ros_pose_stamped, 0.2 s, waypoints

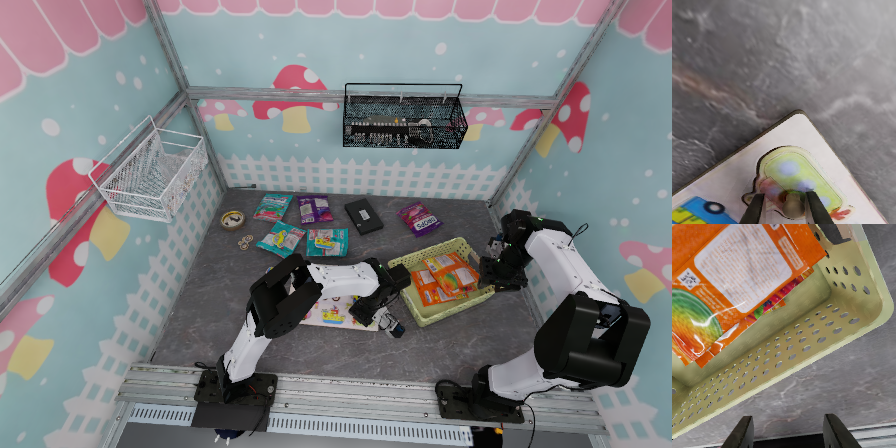R 261 -354 143, -2 0 -100, -17 -98 1, 43. L 208 -25 19, 3 2 -100, -79 61 -1, 24. Camera -117 55 833, 64 3 -77, 6 -100 1
right_pose: {position: {x: 0.2611, y: -0.3543, z: 0.1435}, orientation: {x: 0.996, y: -0.087, z: -0.008, w: 0.002}}
right_gripper: {position: 0.0431}
left_pose: {position: {x: 0.2080, y: -0.0247, z: 0.0185}, orientation: {x: -0.439, y: 0.898, z: 0.003, w: 0.016}}
left_gripper: {position: 0.0237}

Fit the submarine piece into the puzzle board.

right_pose: {position: {x: 0.2610, y: -0.3543, z: 0.1434}, orientation: {x: 0.996, y: -0.087, z: -0.009, w: 0.002}}
right_gripper: {position: 0.0441}
left_pose: {position: {x: 0.2061, y: -0.0219, z: 0.0413}, orientation: {x: -0.441, y: 0.897, z: 0.009, w: 0.014}}
left_gripper: {position: 0.0245}
